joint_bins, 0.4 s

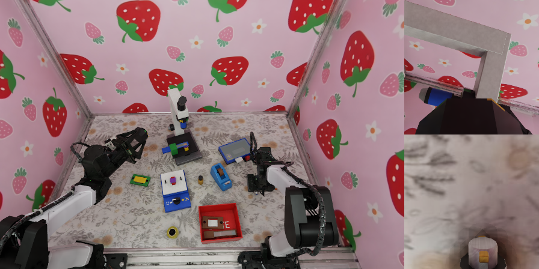R joints 1 85 45 -36 0 1, 276 -299 29, 22 1 -97, 0 -100 -1, 50. L joints -12 73 34 37 21 -106, 378 165 254, 84 -54 -3, 18 23 96, 56. Camera -141 -67 884, 64 -1 -77, -2 -100 -1

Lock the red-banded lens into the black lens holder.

129 128 128 128 128 129 135 128 128 128 128 128 128 40
